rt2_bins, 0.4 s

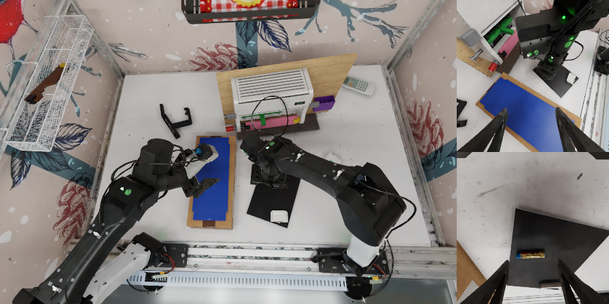R 239 -59 33, -2 -1 -100, -10 -99 1, 71. L 224 116 199, 39 -66 -64, -86 -50 0, 71. Camera 0 5 853, 39 8 -92, 3 -100 -8

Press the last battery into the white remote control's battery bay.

0 127 126 118 127 129 124 61 128 128 128 128 128 128 59
